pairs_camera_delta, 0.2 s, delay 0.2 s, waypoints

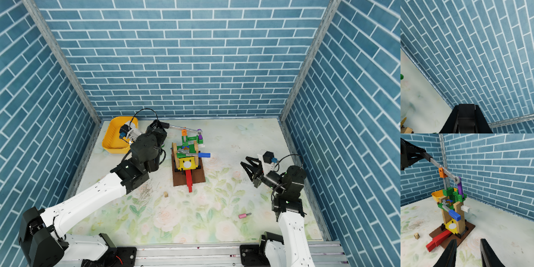R 177 110 764, -72 -49 49, 70 -54 47, 29. L -166 -35 741, -5 -72 69, 45 -63 -63, 18. Camera 914, 0 -64 -77

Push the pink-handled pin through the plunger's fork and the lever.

R: position x=+0 y=+1 z=+0 rotation rx=+0.1 ry=+0.3 rz=+0.6 grip=+1 | L: position x=-2 y=+5 z=+9 rotation rx=+1.4 ry=+4.0 rz=-1.9 grip=-18
